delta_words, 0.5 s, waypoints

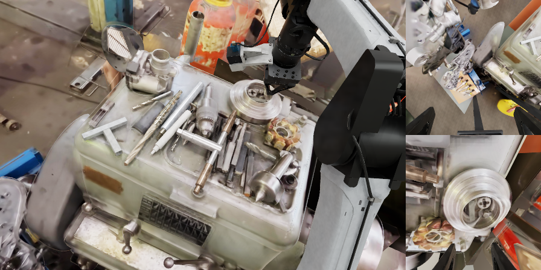R 235 427 475, 9 98 19, 8 -19 98, 44. L -328 254 110, -11 89 45, 96 -2 29, 94. Camera 558, 14 80 58, 98 -18 0

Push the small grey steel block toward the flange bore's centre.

R right 1 up 36 near 1 tipaway 5 tipright 1 open 1 L right 0 open 1
